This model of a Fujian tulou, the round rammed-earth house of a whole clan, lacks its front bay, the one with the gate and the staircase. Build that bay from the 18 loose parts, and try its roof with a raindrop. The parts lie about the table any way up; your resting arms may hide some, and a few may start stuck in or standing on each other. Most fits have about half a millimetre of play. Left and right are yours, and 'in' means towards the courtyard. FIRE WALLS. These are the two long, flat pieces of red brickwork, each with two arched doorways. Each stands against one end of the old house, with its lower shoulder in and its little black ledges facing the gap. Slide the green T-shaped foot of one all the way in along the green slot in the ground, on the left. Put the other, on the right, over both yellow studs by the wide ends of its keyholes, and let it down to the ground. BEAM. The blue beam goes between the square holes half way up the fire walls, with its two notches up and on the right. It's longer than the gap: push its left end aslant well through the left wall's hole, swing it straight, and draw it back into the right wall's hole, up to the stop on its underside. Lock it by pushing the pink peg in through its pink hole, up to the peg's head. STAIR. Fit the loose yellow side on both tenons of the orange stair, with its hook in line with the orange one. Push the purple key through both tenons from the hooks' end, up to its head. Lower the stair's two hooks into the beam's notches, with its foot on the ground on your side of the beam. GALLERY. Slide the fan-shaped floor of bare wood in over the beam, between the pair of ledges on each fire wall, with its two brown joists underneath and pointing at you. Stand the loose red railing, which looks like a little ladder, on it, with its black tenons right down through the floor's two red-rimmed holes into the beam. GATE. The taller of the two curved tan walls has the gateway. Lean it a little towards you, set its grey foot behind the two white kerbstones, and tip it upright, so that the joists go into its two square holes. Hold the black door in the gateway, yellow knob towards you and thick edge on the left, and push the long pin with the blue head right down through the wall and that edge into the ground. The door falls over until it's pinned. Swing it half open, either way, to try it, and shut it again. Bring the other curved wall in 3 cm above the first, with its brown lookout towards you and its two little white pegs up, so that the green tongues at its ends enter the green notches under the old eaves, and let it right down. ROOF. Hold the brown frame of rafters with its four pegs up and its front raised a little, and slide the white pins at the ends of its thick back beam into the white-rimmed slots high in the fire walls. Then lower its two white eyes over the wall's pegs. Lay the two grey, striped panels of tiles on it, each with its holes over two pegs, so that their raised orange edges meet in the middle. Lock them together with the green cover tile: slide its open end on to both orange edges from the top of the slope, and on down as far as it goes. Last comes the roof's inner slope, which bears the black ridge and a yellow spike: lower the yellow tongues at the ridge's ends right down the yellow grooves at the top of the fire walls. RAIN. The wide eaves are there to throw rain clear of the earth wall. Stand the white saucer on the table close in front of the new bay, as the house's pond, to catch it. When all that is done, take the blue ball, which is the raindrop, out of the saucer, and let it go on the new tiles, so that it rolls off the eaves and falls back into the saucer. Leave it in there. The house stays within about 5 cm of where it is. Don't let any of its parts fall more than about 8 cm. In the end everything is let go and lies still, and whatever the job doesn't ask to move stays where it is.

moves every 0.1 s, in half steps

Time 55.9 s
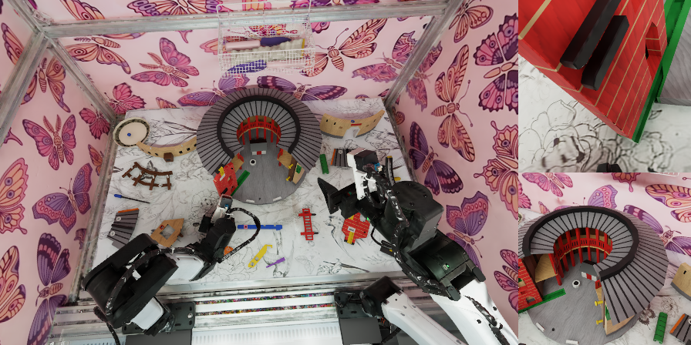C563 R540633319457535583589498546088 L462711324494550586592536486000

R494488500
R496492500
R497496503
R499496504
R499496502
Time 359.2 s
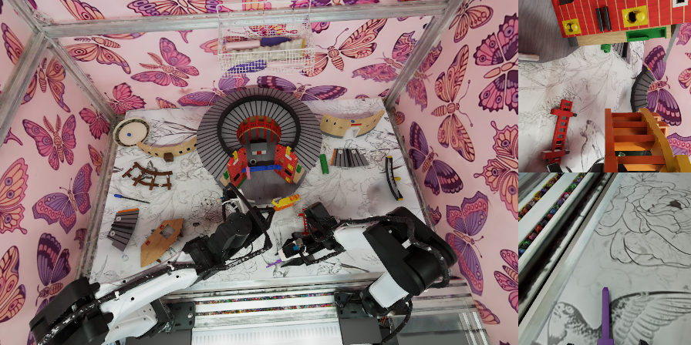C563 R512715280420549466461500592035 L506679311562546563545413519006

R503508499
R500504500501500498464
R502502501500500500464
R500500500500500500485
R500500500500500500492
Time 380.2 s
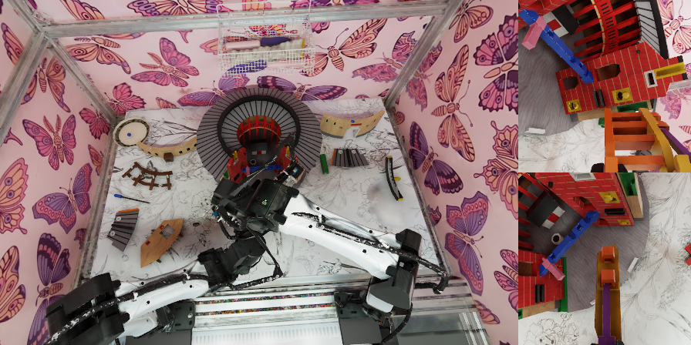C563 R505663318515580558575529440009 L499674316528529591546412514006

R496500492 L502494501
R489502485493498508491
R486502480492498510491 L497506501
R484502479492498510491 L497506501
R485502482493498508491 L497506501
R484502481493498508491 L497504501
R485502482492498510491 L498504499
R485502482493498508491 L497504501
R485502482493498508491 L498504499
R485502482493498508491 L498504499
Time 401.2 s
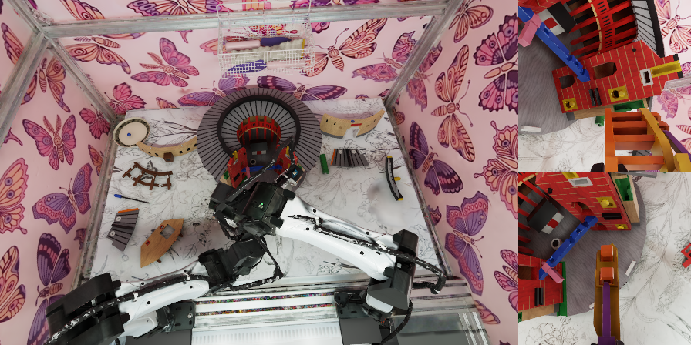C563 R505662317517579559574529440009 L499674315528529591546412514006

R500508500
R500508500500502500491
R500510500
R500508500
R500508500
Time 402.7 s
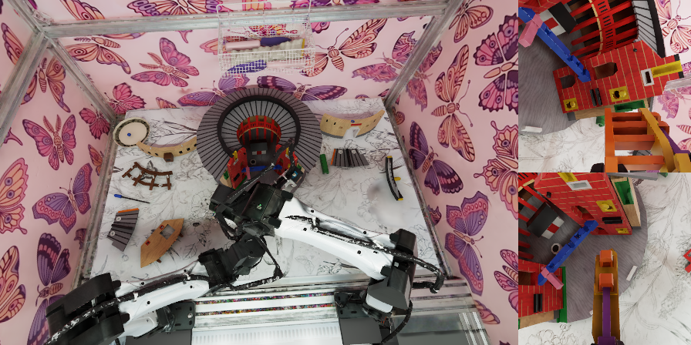C563 R505664318519577561574530439009 L499674315528529591546412514006

R504504506
R502502505
R503502503
R503502503
R503502503
hold
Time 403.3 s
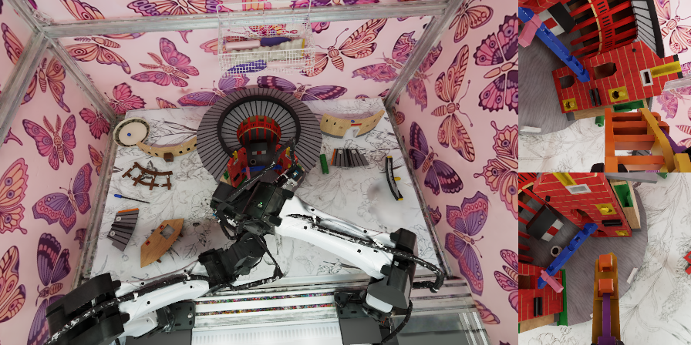C563 R506664319519577561573530439009 L499674315528529591546412514006

hold
hold
hold
hold
R501504503501500498491
R502506505503500497491
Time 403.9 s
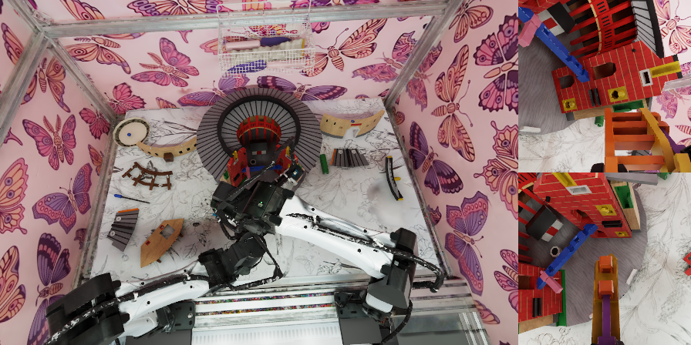C563 R506664319519577561574530439009 L499674315528529591546412514006

R504506508
R505506510
R507504511
R505502510503502497491 L502496501
R504500508 L502496501
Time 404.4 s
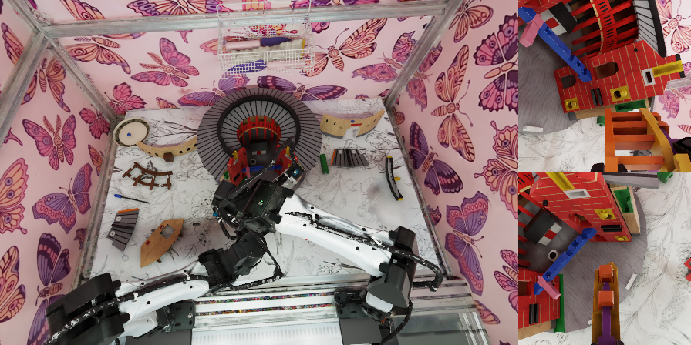C563 R507666320521576561574529439009 L499674315528530591546412514006

R504500508 L502496501
R505502510 L502496501
R507502511
R506504513
R508504514
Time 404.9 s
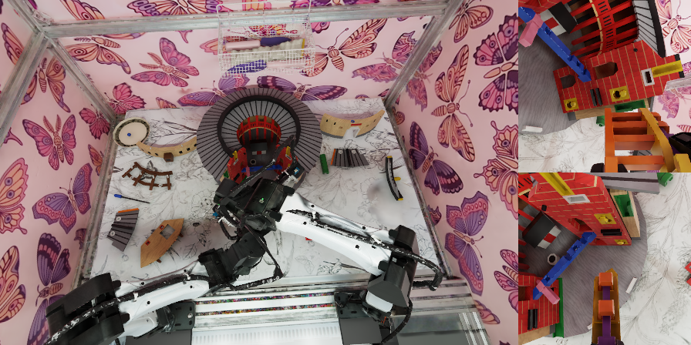C563 R508666322521576562574529439009 L499674315528529591546412514006

R508504514
R508504514
R505500508
R504498506
R504498506 L500494500
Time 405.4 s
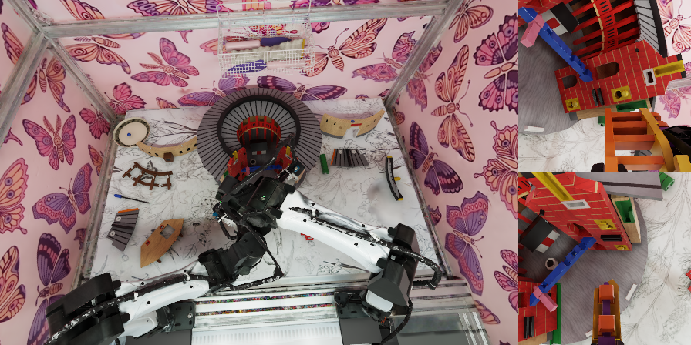C563 R508668324522575562575528440009 L499674315528530591547413514006

R505496504 L502494501
R505496504 L502494501
R505496504 L500494500
R505496504 L500494500
R505496504 L500494500
R505496504 L500494500
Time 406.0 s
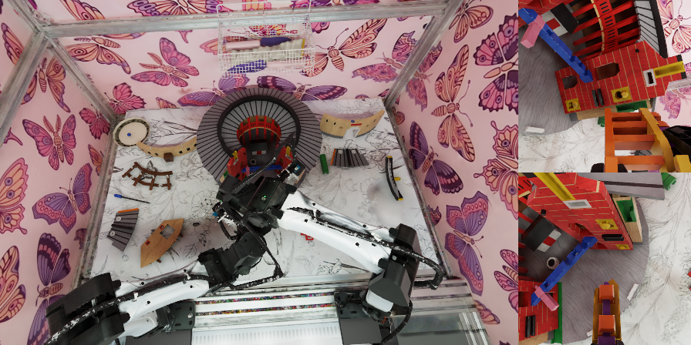C563 R508668324521575562575529440009 L499674316528530591546413514006

R506496502 L500496500
R506498502 L500496500
R504498501
R504500501
R504500501
R504500501
R504500501
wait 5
R504500501501500498514
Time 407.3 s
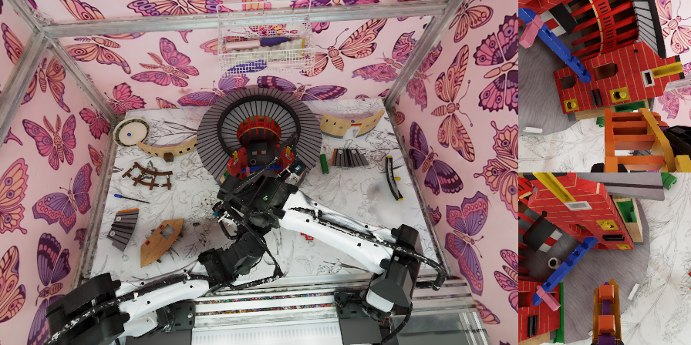C563 R508667324521575562574529440010 L499674316528529591546412514006

R504500501501500498509
R504500501501500498507
R492498493 L501506498
R492498493 L499506497
R492498493 L499506497
R493500495 L499506497
R495498496 L499506497
R492494488 L500506500
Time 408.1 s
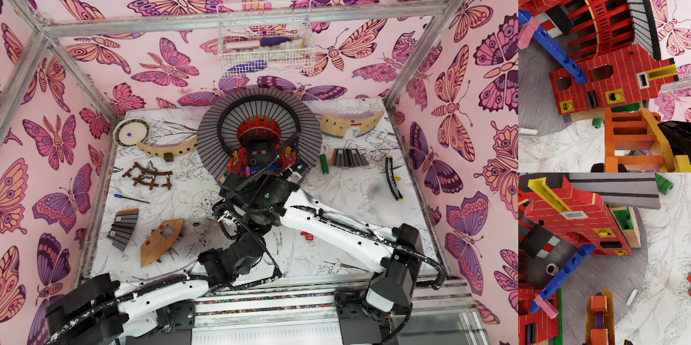C563 R510667325522575562574529439018 L499673316528528592544411513006

R489488479 L500506500
R486480474 L498508499
R485472471 L497508501
R483464470 L497508501
R480460467 L497508501
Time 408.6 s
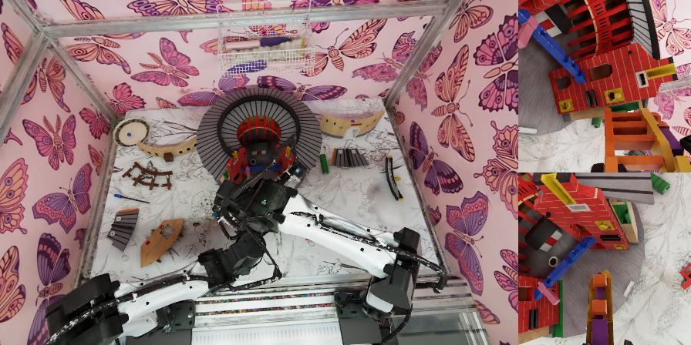C563 R508662320522575563575529440018 L499673316528528592544411513006

R483472477 L500508500
R490490486 L500506500
R498504495 L501506498
R496506500 L503504499
R491504501
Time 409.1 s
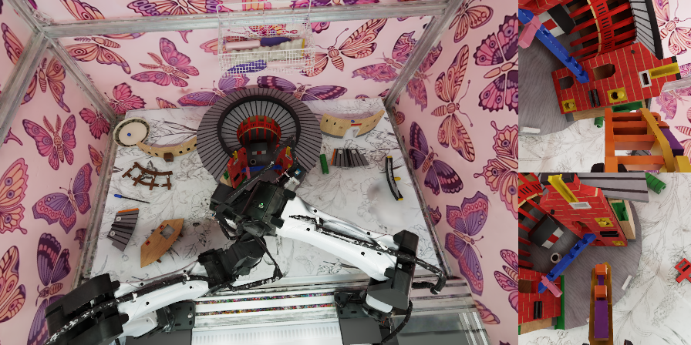C563 R508660318522575563575528440018 L499673315528529592545412514006

R490502503
R491502501
R494500500
R496500500
R496500499
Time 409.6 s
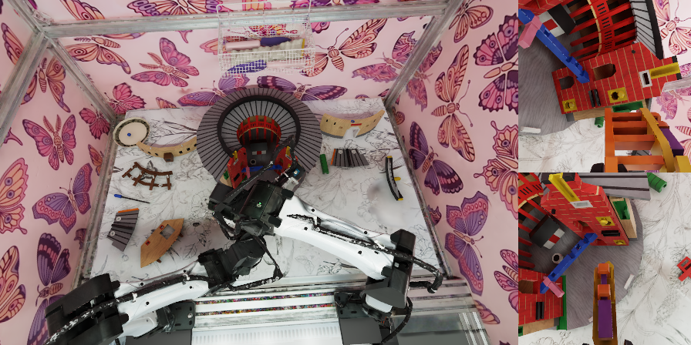C563 R507660318522575563574529439018 L499674315528529592545412514006

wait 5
R523484500499498497500
R548468503498496493500
R569448504498498495500 L496514494490504505495
R585430502 L492524486480508507495
R579436500500500500500 L490526486478510507495
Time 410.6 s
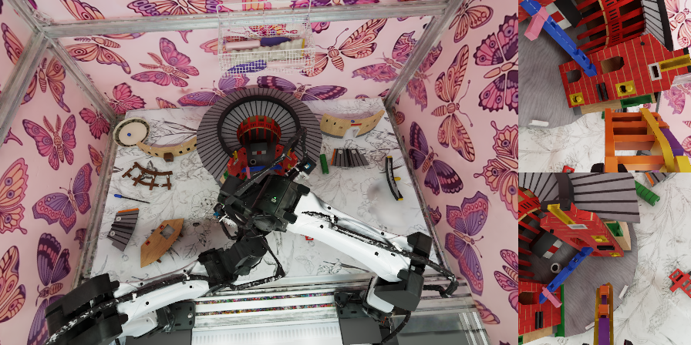C563 R514654319523574563574529439018 L499676314530534589548414517006

R574438498 L484518479473512505495
R571442499500498500500 L480512473467516503495
R554458499 L479506464461522502495
R536472496 L479506460457524501495
R518484492 L478508456452526501495
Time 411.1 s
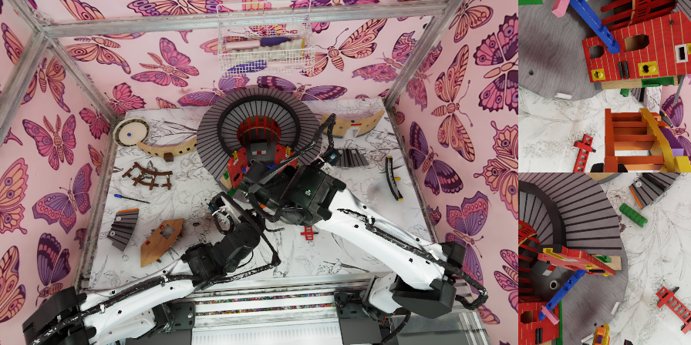C563 R523646320523574563573530439018 L496677311538551577551419529006

R511490493 L477512453450528503495
R511490493 L478512451450528503495
R511490493 L477510449450530503495
R510490495 L477508447450530503495
R508492496 L477504447452530501495
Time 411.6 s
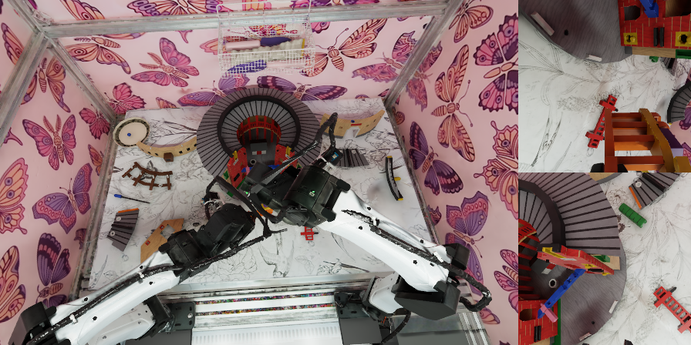C563 R524645319522574563574529440018 L492677306547571553556430543006

R505496498 L485504454465524502495
L485502456470524501495
L485500460472522500495
L483496470475518499495
L485494477477516500495
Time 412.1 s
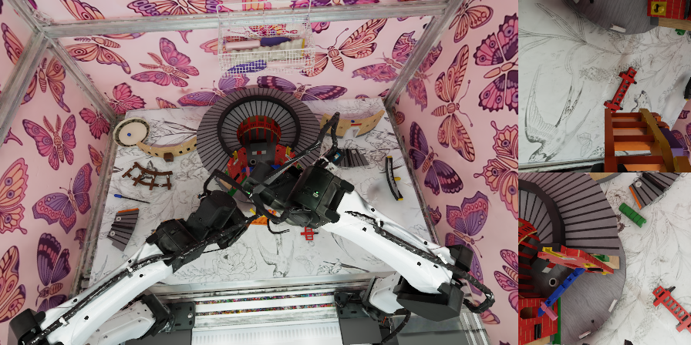C563 R524645319522574563574529440018 L489676302552578535561438549006

L486496480478514500495
L489500485482512502495
L487502484480512501495
L487502484478512500495
L490502486483510500495
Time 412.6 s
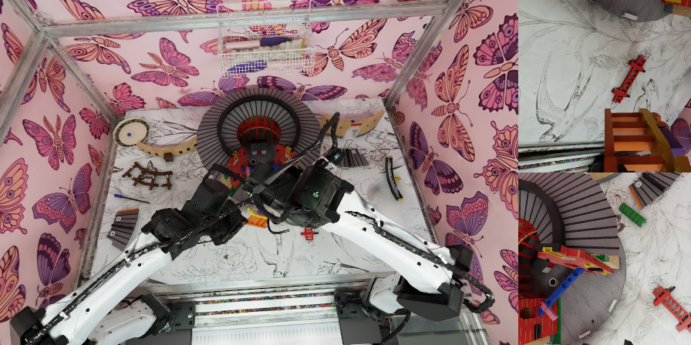C563 R524645319522574563574529440018 L487674302553581524563443553006

L494504483489510500495
L498504482493508502495
L497504486496506500495
L497502490
L498502493
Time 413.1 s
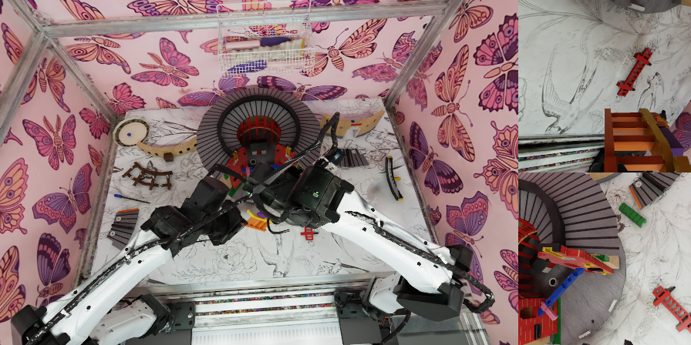C563 R524645319522574563574529440018 L487675300554582520564445553006

L498502495
L497502497
hold
hold
R491502501507492494500
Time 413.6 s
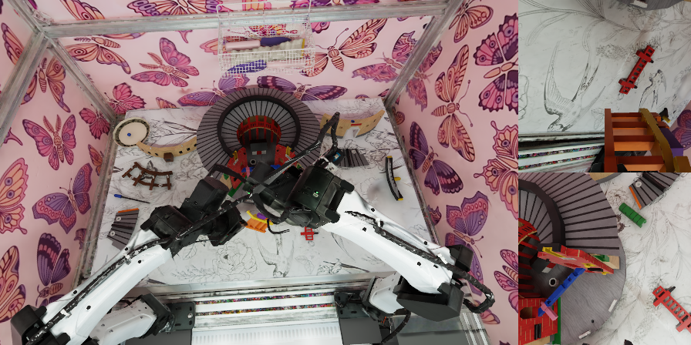C563 R524645319522574563574529440018 L487675299554582519565445553006

R482504502514484490500
R476506495522474482500
R473498492529468481500
R472494489533464480540
R473494492535464481540
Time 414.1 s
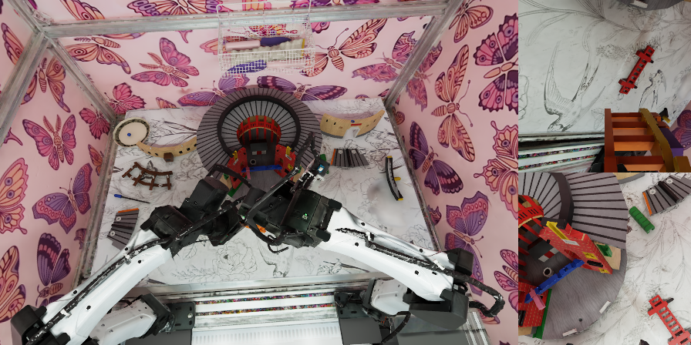C563 R521651315519567572587522456046 L487675300554582519565445553006

R471496491536464479540
R467494490536462479519
R466494489536462479510
R466492489536462479500
R464492487536464479500
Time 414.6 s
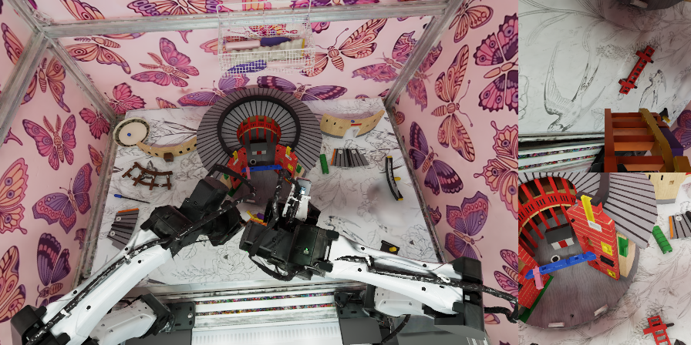C563 R517657310509553584598509483075 L487675300554582519565445553006

R464490487535464481500
R463490484535464481500
R463490484534464483500
R463488484533466485500
R463486484531468486500
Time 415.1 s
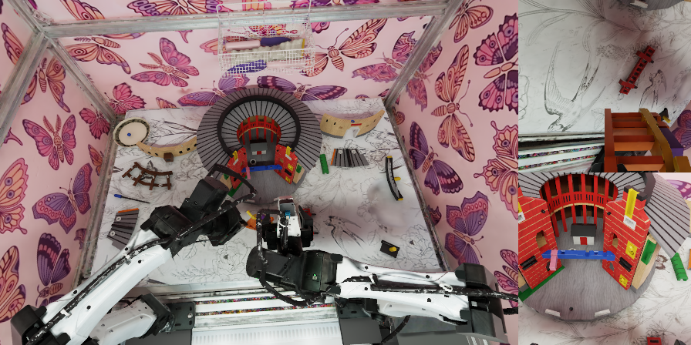C563 R513663306495540592599492509075 L487675299554582519565445553006

R463484484530468488500
R464482482529470490500
R466482483529470492500
R466480483527470491500
R467480481526470493500
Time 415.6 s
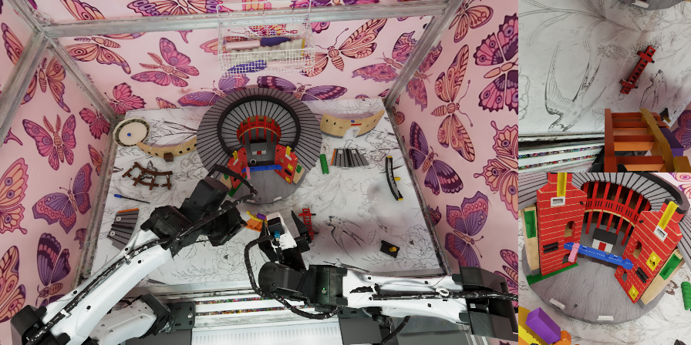C563 R509668302480530593593474528075 L487675299554582519565445553006

R465480480526470495500
R462482477526468495500
R460484474524464494500
R457484471524462494500
R458486469524460494500
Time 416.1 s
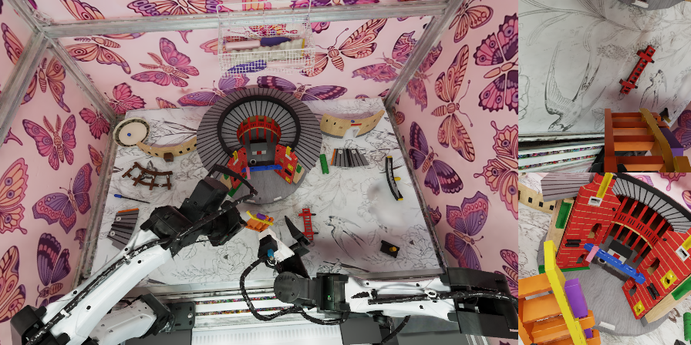C563 R506672298466522591581457541075 L487675299554582519565445553006

R462478477519470501500
R467484481515474501500
R470486482510478502500
R477496483508480501500
R477498483506482500500
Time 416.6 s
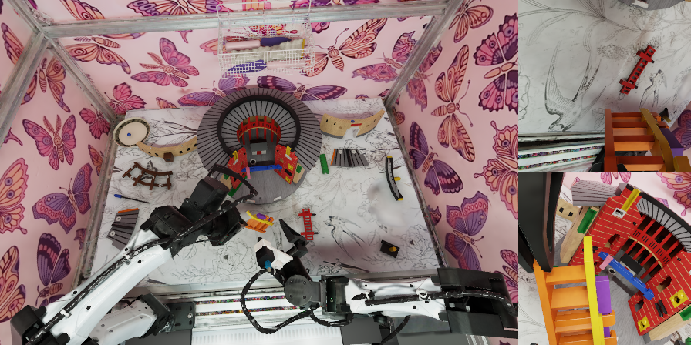C563 R504674295456518588571448547075 L487675299554582519565445553006

R478498483506484500500
R478498483506484502500
R479498482506482502500
R480496484506484502500
R482490487504488506500
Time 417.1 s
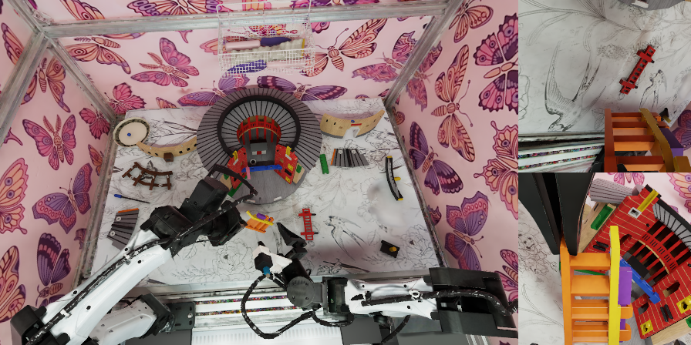C563 R503677294452519586565442549075 L487675299554582519565445553006

R481484489503490510500
R482484491502492511500
R484484492500492511500
R486486493500494511500
R488486493500494511500
